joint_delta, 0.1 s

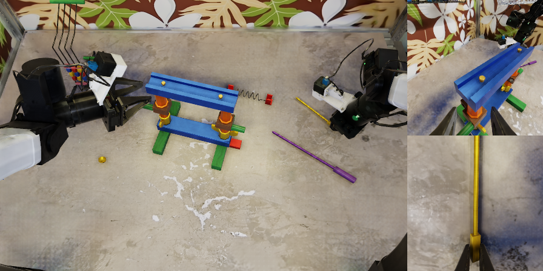R joints -8 113 72 -35 -9 -50, 403 -328 15, 22 12 -97, 68 -73 7, 10. L joints -6 91 45 21 51 19, 383 132 182, 48 -84 -26, -87 -50 1, 40. Camera -6 -5 720, 48 1 -88, 1 -100 -1

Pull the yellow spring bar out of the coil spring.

R500500500500500500490 L500500500500500500501
